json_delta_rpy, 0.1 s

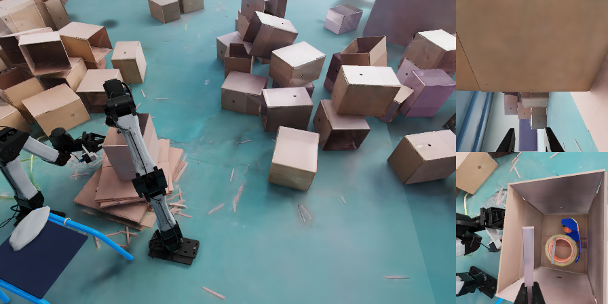R 276 -64 393, 42 48 -77, 29 -88 -39, 5. L 358 131 172, 44 -90 0, 0 0 -100, 28. Camera -362 -605 1079, 64 13 -76, 20 -98 1

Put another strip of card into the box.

{"right": {"position": {"x": 3.5, "y": 7.5, "z": -9.6}, "rotation": {"roll": -1.0, "pitch": 1.0, "yaw": 0.7}, "grip": 0.00}}
